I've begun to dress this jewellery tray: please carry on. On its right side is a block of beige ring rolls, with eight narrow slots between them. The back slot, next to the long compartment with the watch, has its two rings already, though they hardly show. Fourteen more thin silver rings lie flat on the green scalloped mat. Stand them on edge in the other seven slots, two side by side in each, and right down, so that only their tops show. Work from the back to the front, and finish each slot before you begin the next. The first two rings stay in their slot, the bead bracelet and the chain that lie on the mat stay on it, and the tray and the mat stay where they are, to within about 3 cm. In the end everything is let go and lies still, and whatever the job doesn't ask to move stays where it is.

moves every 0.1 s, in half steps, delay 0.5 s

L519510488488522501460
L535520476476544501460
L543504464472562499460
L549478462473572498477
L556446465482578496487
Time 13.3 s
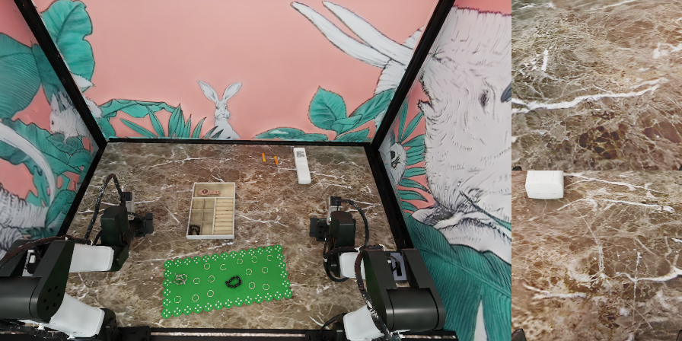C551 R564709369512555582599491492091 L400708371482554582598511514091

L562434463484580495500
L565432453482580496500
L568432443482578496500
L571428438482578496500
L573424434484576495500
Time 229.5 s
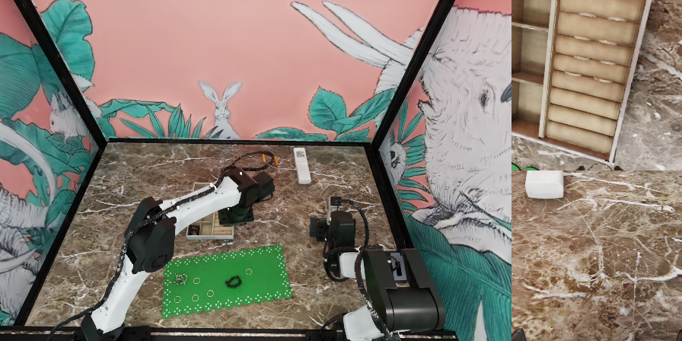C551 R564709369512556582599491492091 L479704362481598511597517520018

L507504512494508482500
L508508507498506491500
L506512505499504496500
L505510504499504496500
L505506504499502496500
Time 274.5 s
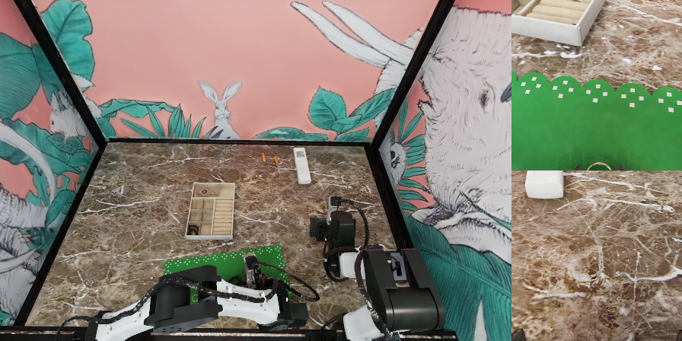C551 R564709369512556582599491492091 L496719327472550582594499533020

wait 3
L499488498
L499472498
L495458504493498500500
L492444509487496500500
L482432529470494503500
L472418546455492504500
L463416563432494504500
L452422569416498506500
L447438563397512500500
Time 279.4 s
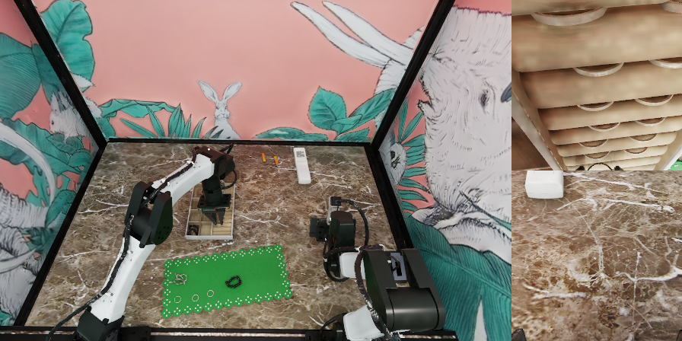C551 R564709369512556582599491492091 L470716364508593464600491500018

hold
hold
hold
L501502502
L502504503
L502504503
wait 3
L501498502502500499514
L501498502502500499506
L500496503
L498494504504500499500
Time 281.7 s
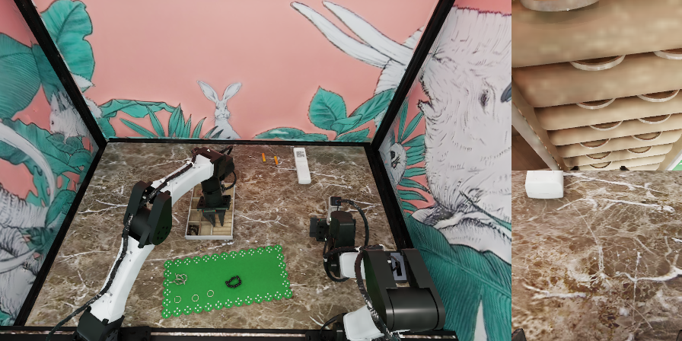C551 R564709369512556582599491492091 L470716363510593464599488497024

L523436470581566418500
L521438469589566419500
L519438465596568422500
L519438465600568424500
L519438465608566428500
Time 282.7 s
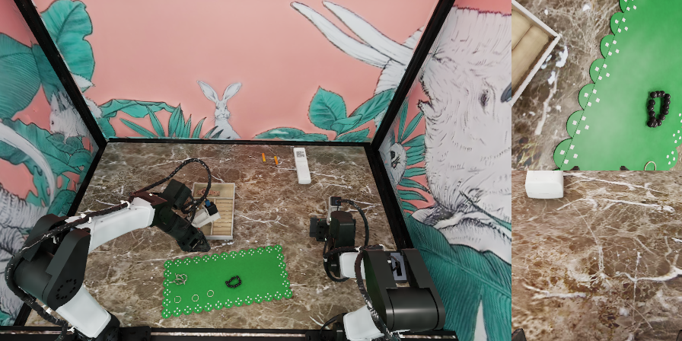C551 R564709369512556582599491492091 L466705339560580492548457423024

L505466461590542456500
L505474466575534463500
L506480478557526472500
L507484482541520478500
L506486491525514483500
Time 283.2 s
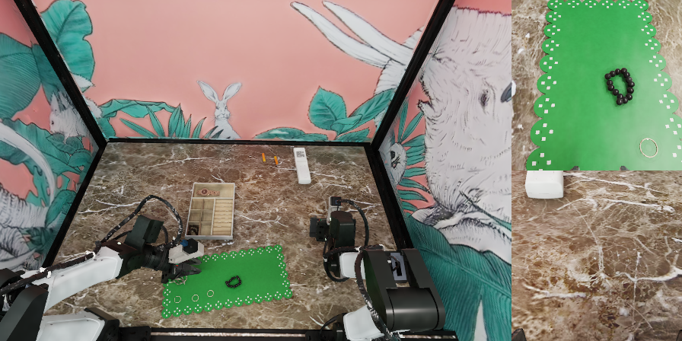C551 R564709369512556582599491492091 L463704324581559506510497401024

L505490494515510486500
L517498492503514490500
L526506485495518494500
L530502487497520492500
L533486497504518489500
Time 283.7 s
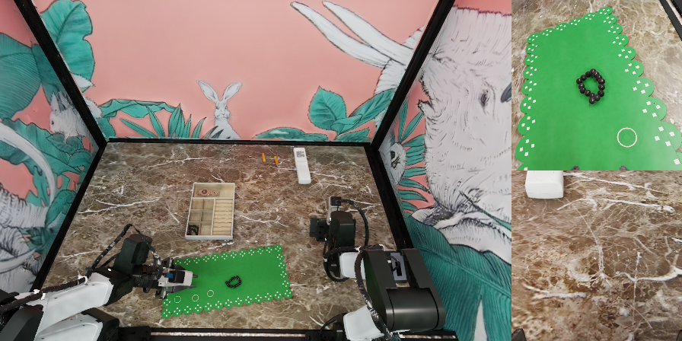C551 R564709369512556582599491492091 L461707316587548507496522403024

L528472511512512486500
L523468513515510483500
L518468511515508483500
L517470509515508483500
L517470509515508483500
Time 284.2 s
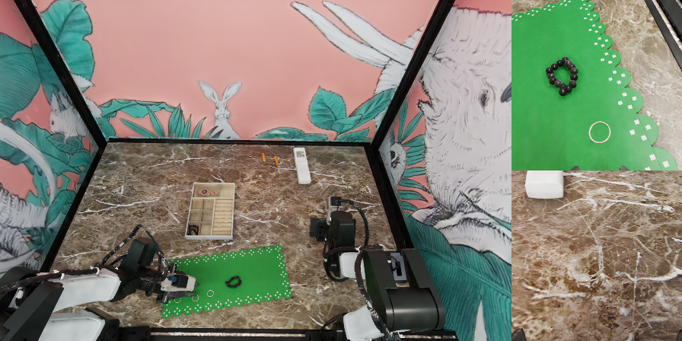C551 R564709369512556582599491492091 L462713312586552497490511401024

L517470509515508483500
L514472509513506487500
L510478507510504490500
L506486505508502494500
L504490505505500496500
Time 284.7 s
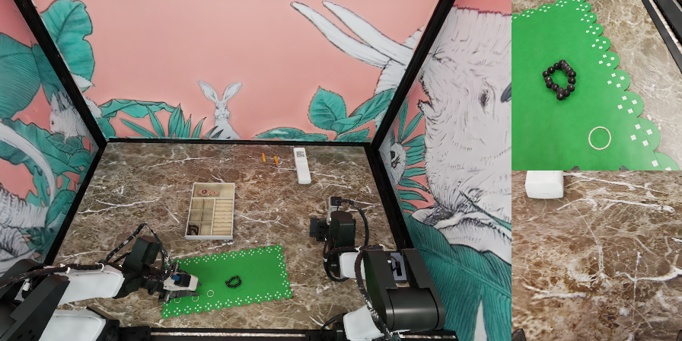C551 R564709369512556582599491492091 L463713312586552495488511401024

L501496502
hold
hold
L499504498
L499504498
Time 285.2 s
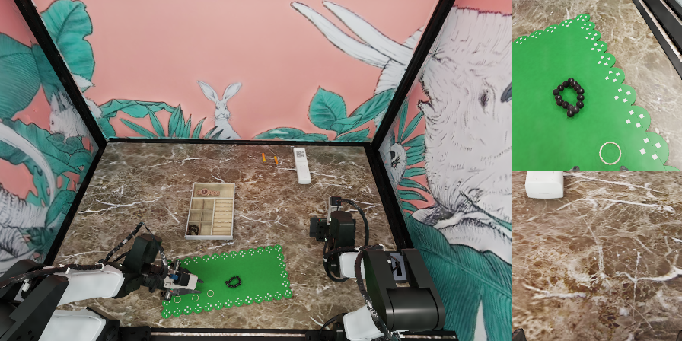C551 R564709369512556582599491492091 L465710313588546496486517402024

L499504498
L497504500
L497504500
L497504500
L497504500
L505510496495504504505
L511516494492508506505
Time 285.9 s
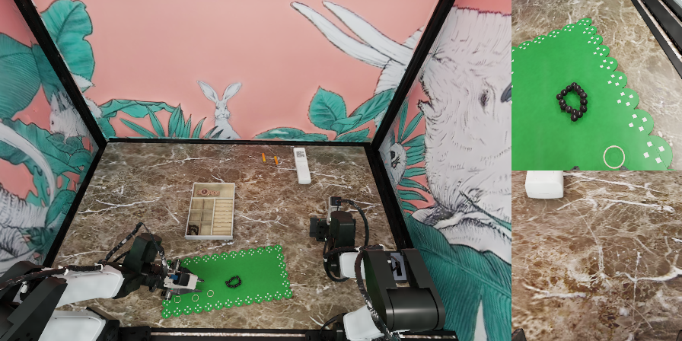C551 R564709369512556582599491492091 L466709314589546496486519403024

L518524494488510507500
L520526497486510508500
L519526498486510508500
L518524501489508508500
L516524501490508507500
L512526499489506508500
L507526500490504507500
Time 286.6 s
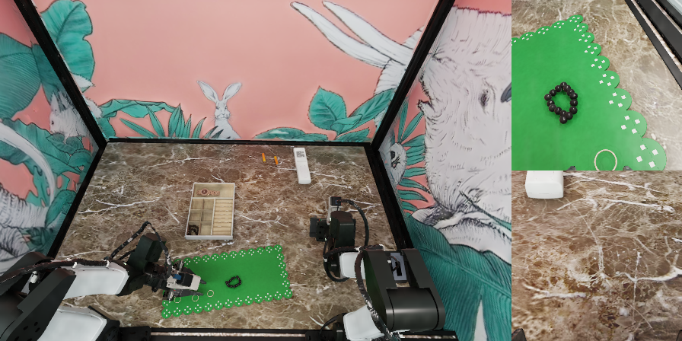C551 R564709369512556582599491492091 L467712312587547490482513402028

L506524501490504507500
L503520500492502506500
L503518500494502505500
L500514497495502504500
L502512499
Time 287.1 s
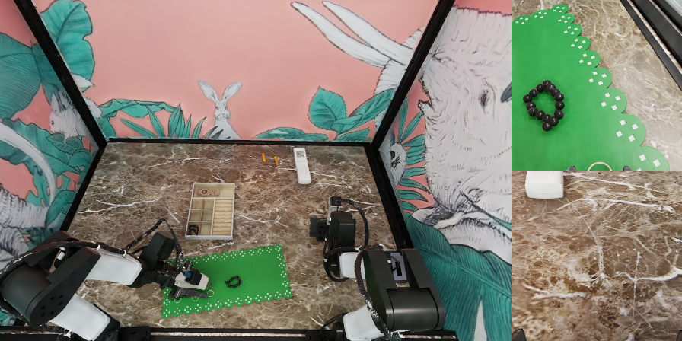C551 R564709369512556582599491492091 L471716312585550482477504403028

L501508502
L501506502
L501504502
L501506502
L500506500
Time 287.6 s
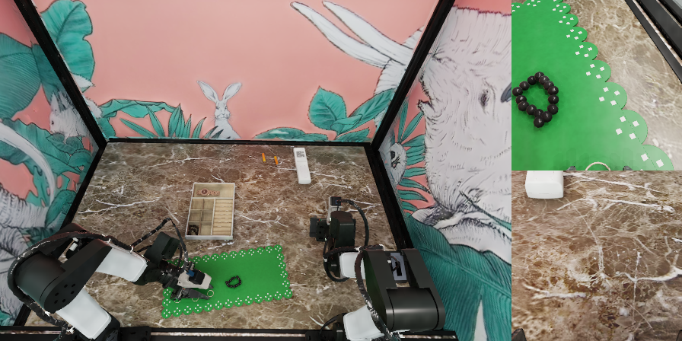C551 R564709369512556582599491492091 L471719311583551479476500403028

L499504498
L498504497
L498504497
L498504497
L498502497
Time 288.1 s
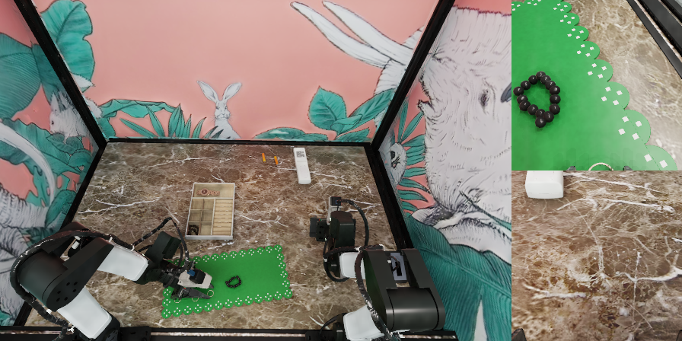C551 R564709369512556582599491492091 L471719312583551479476500403028

L498502497
L499502498497498502485
L500500500498498501485
L500500500498498501491
hold
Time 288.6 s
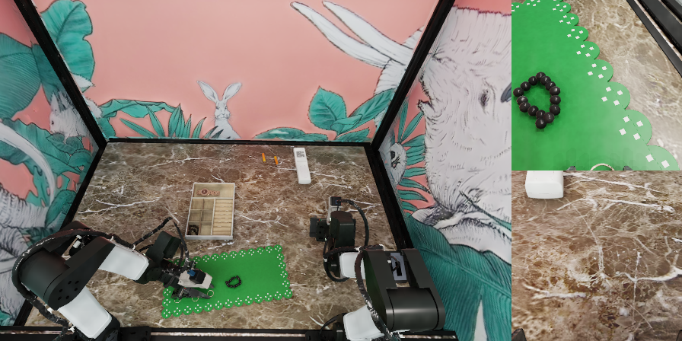C551 R564709369512556582599491492091 L471719312583551479475500403028

hold
hold
L500488500498500501506
L500472500
L500460507501496502500
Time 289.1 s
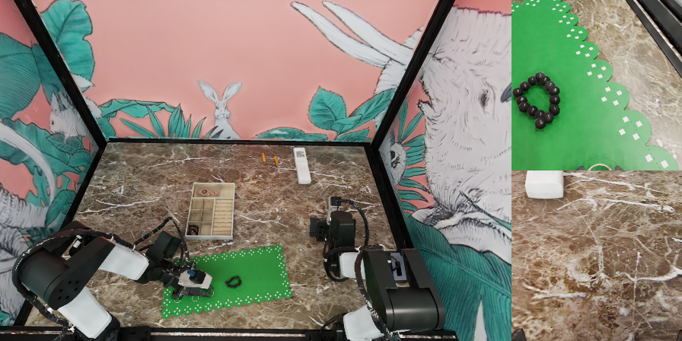C551 R564709369512556582599491492091 L471719312583551479475500403018

L503450518506492501500
L508448537496482508500
L510452550485474517500
L512454569466460528500
L511458577452450539500
L503466580434438555500
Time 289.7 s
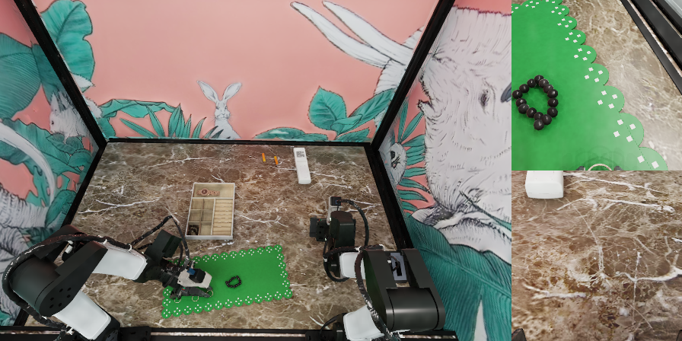C551 R564709369512556582599491492091 L471716312583552478476498403018

L495478579420428566500
L485496569408420578500
L475504559406414584500
L470504553411412588500
L465498549416410591500
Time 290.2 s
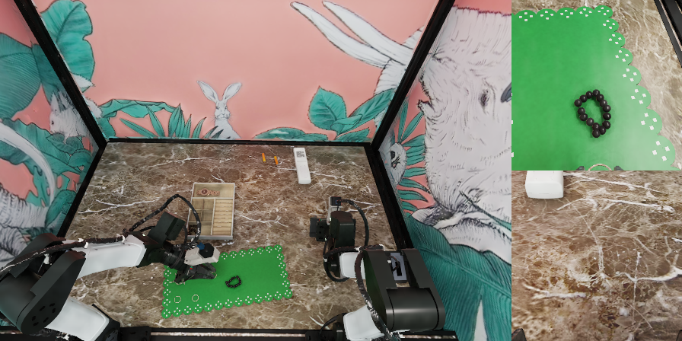C551 R564709369512556582599491492091 L474707324579560486496482402018

L464496548426410591500
L461494548433412594500
L472496552449420584500
L478498554461430575500
L485504547475444559500
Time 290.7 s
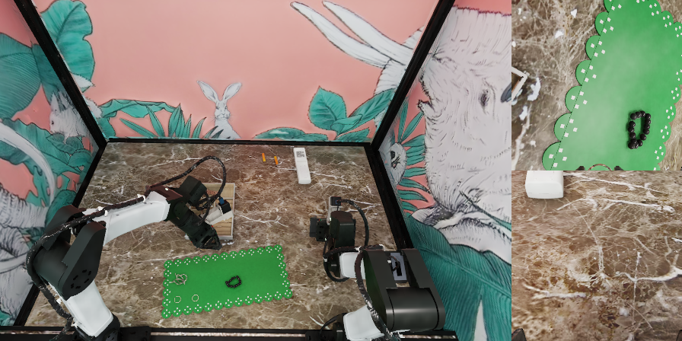C551 R564709369512556582599491492091 L475704342554582482554450432018

L490508543484456548500
L491512532488468534500
L493514528494478525500
L492518516493488518500
L494518509496494511500
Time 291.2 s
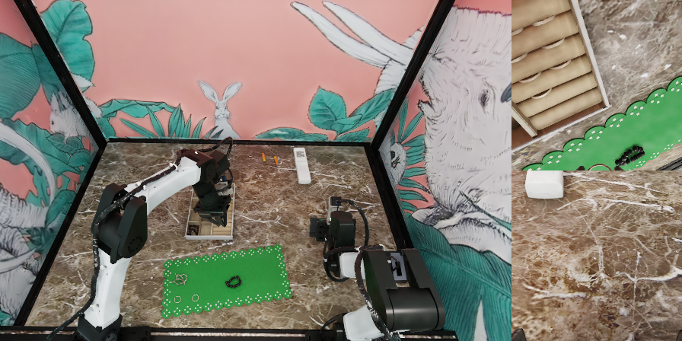C551 R564709369512556582599491492091 L476703358525593474594470482018

L491524502493498510500
L488526494493498510500
L488526494493500510500
L487522493494500509500
L488518491493500508500
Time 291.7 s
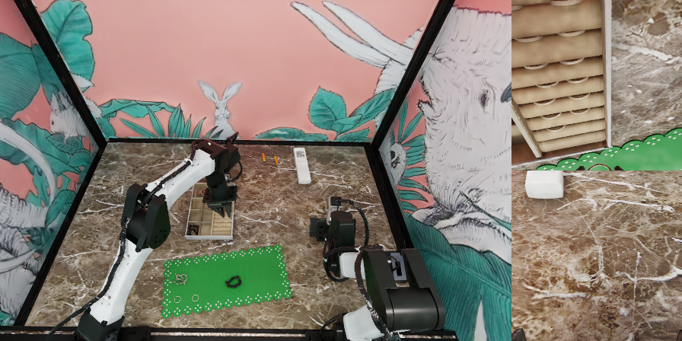C551 R564709369512556582599491492091 L478706367516595475599484499018

L490514493495500506500
L490512493495500506500
L490510493495500506500
L490508493495500506500
L488506494496500505500
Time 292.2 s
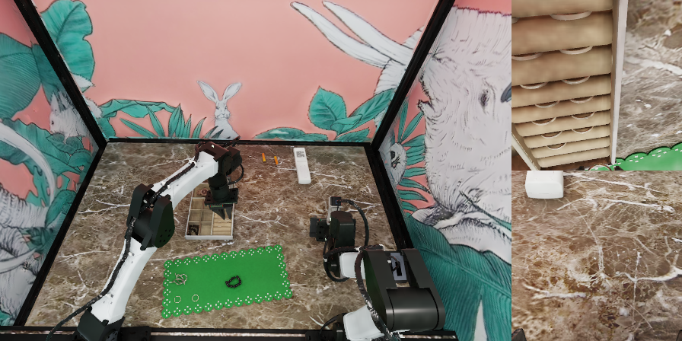C551 R564709369512556582599491492091 L478710367513595472599486500018

L489504496496500505500
L491502494
L492502496
L494500499
hold
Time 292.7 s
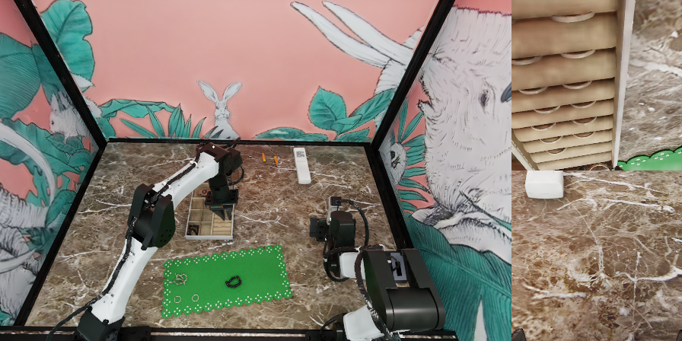C551 R564709369512556582599491492091 L478711366513595471599487500018

hold
hold
hold
hold
hold
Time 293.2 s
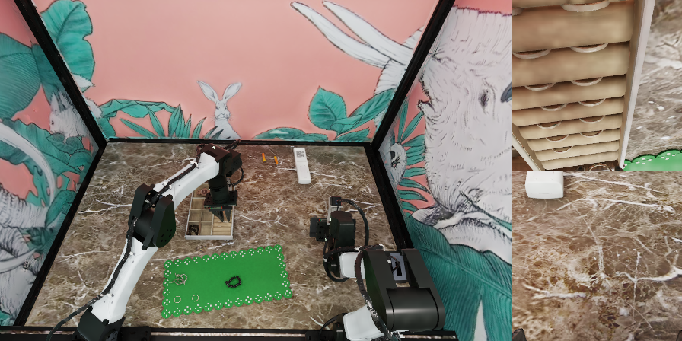C551 R564709369512556582599491492091 L476712365510595469599489500018

hold
L502500499
L503500498
L502500496
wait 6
L504494502
L504494502
L504492502
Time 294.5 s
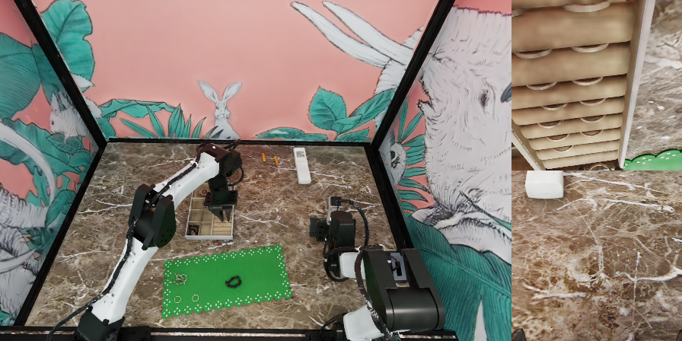C551 R564709369512556582599491492091 L476712365510595469599489500018

L503494500
L501494502
L501494502
L499504498498502501500
L498516497495502504500
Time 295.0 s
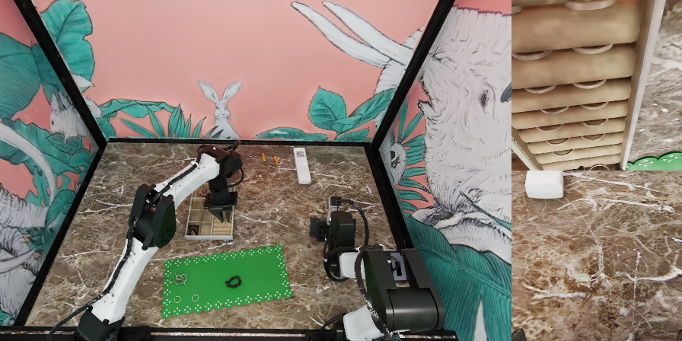C551 R564709369512556582599491492091 L477712365510595469599490501018

L496520495495502504500
L496522495495500504500
L496522495494500505500
L496522495494502505500
L496522495495502504500
L496522495495500504500
L496524495494500505500
L496522495494502505500
L496520495495502504500
L498508497
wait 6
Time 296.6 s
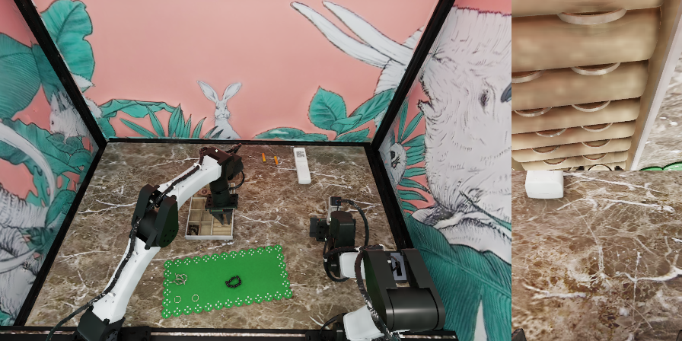C551 R564709369512556582599491492091 L476716365508594467600491500018

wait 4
L498498497
L495498494497498502500
L495498494
L495498494
L496500495
L496502495
L496502495
L496502495
L496500495
L496500495
L496500495
L496502495
L496500495
L498500497
L502502499
L506502505
L508504507
L508504507
L508504507
L505500506
L504496505
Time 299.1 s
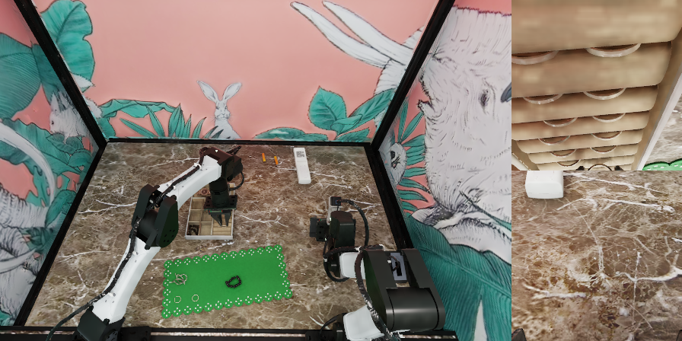C551 R564709369512556582599491492091 L475715363506593465600494500018

L504498505503502498500
L505498506
L505498506
L504496505
L504496505
L504496505
L504498505
L504496505
L504498505
L504498505
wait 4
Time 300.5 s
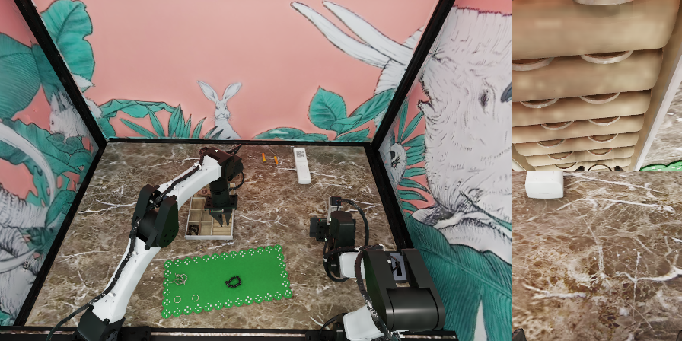C551 R564709369512556582599491492091 L476715364507594466600493501018

hold
hold
hold
hold
hold
L500502500
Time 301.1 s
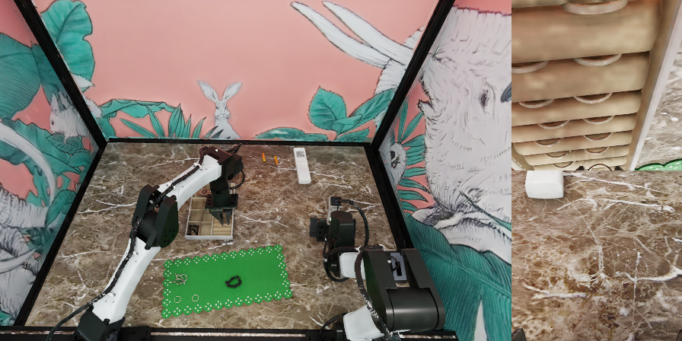C551 R564709369512556582599491492091 L476715364507594467600492500018

L500506500
L500506500
L500506500
L499506498
L498504497
L498504497
L498504497
L498504497
L498504497
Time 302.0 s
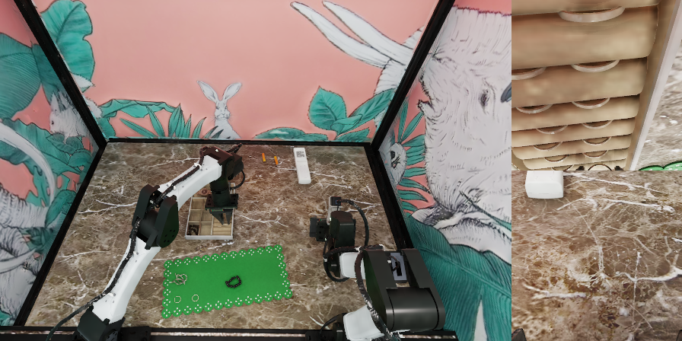C551 R564709369512556582599491492091 L476715365508594467600492500018

L498502497
hold
L498502497
L498502497
L498502497
hold
L496500495
L495498494496498501500
L494498492
L494498492
L495500494
L496500495
L495500494
L496500495
L496500495
L496500495
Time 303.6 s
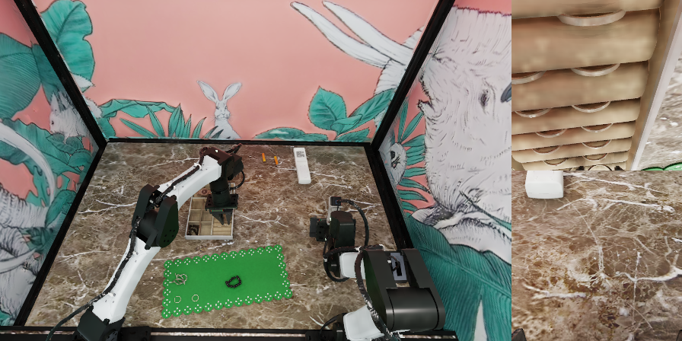C551 R564709369512556582599491492091 L476716365508594467600491500018

L496500495
L496500495
L498500494
L498500494
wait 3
L501500502502500499500
L504504505
L504504505
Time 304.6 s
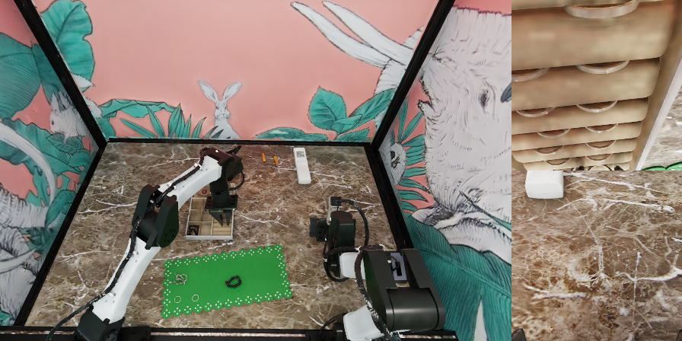C551 R564709369512556582599491492091 L476716364507594465600492500018

L504502505
L504502505
L504502505
L504502505
L504500505
L504500505
L504500505
L504500505
L504500505
L502500503
L502500503
L502500503
L502498503503500498514
L502498503503500498506
L498494504
L495492504
L498480504506500498500
L498468504510500497500
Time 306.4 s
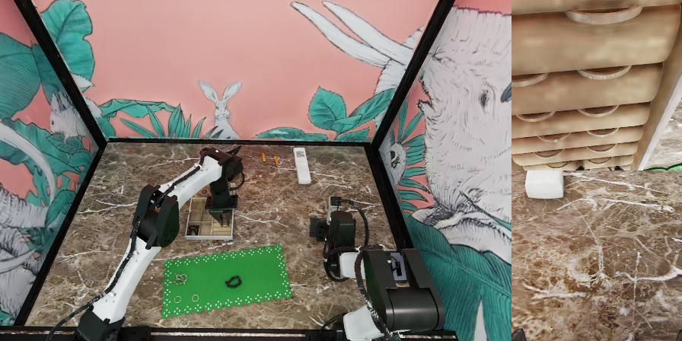C551 R564709369512556582599491492091 L476716364508593465600492501020

L498462501510500497500
L498456497508502497500
L500456500509502496500
L501456502510502497500
L502456503510502497500
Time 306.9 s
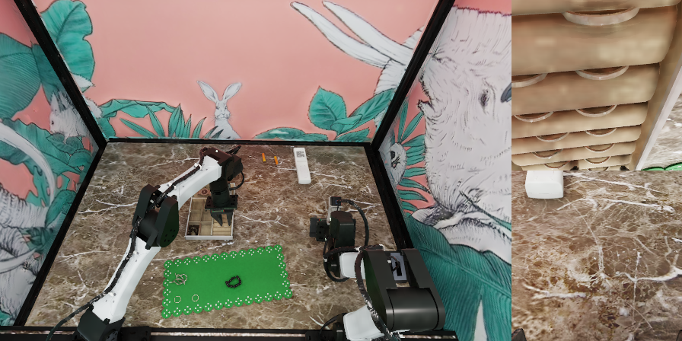C551 R564709369512556582599491492091 L476716364508593465600491501024

L502458506510502497500
L502460506509502496500
L502460506509502496500
L502462506508500497500
L500472503506500498500
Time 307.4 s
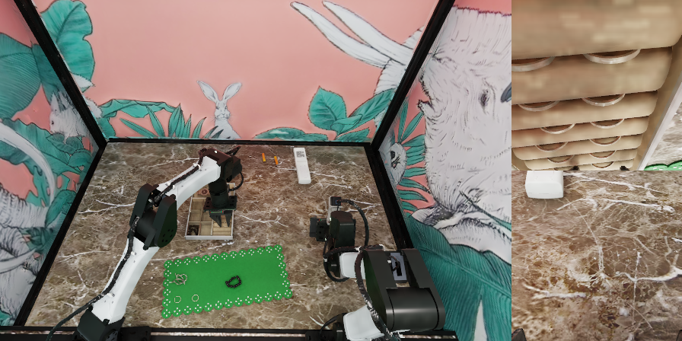C551 R564709369512556582599491492091 L475716363508593465600492501024

L500488500
hold
L500504500
L500504500
L500504500
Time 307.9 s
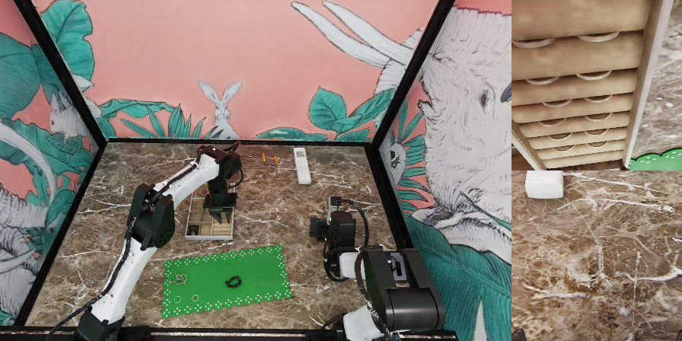C551 R564709369512556582599491492091 L476712364510594468599490500024

L500504500
L500504500
L501504502
L501504502
L500504500
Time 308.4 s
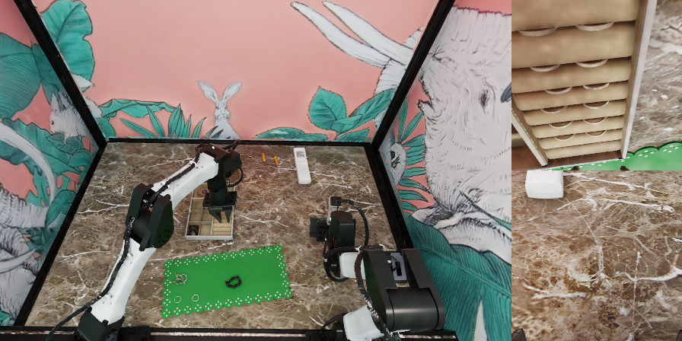C551 R564709369512556582599491492091 L476710364510595469599490500024

L501504502
R477498493496488501460 L498494514511502494500
R452496486490478503460 L495484529523506490500
R418478482492462506460 L474468542537508487500
R391462480496452508478 L458448554554510482500
R371448480502444509487 L426434564567508479500
R363444476505442506500 L406428574580506479500
R356448469506442508500 L389432575589504482500
R355450462508444507500 L382434573596502487500
